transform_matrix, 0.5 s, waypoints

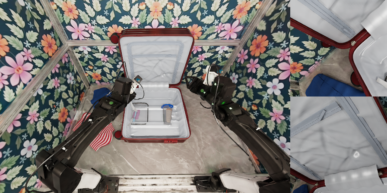R 419 -176 370, 93 32 -19, 17 -81 -56, 56. L 423 163 305, 88 0 -47, -33 -71 -62, 56. Camera -47 62 805, 63 0 -77, -1 -100 0
right matrix: 0.331 0.168 0.929 0.419 -0.486 -0.813 0.320 -0.176 0.809 -0.558 -0.187 0.370; gripper: 0.056
left matrix: 0.335 -0.328 0.883 0.423 -0.703 -0.711 0.002 0.163 0.627 -0.621 -0.469 0.305; gripper: 0.056

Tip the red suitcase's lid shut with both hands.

right matrix: 0.214 0.091 0.973 0.484 -0.191 -0.973 0.133 -0.196 0.958 -0.214 -0.191 0.424; gripper: 0.055
left matrix: 0.222 -0.161 0.962 0.490 -0.290 -0.953 -0.093 0.175 0.931 -0.258 -0.258 0.406; gripper: 0.055
